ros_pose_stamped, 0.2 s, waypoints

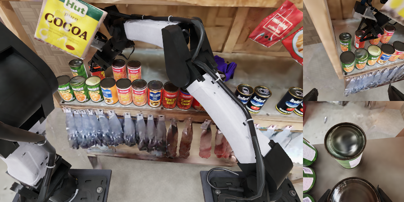R 439 244 76, 9 72 -69, 99 -13 -2, 54. L 203 355 222, 84 -26 -48, -29 -96 1, 86. Camera -129 12 494, 67 1 -74, 2 -100 0
right_pose: {position: {x: 0.4394, y: 0.2441, z: 0.0764}, orientation: {x: -0.693, y: -0.603, z: -0.294, w: 0.267}}
right_gripper: {position: 0.0539}
left_pose: {position: {x: 0.2026, y: 0.3553, z: 0.2219}, orientation: {x: 0.850, y: -0.127, z: 0.505, w: 0.079}}
left_gripper: {position: 0.0856}

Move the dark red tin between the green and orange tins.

right_pose: {position: {x: 0.4420, y: 0.2459, z: 0.0950}, orientation: {x: -0.686, y: -0.604, z: -0.308, w: 0.265}}
right_gripper: {position: 0.0833}
left_pose: {position: {x: 0.2025, y: 0.3554, z: 0.2220}, orientation: {x: 0.850, y: -0.127, z: 0.505, w: 0.079}}
left_gripper: {position: 0.0859}
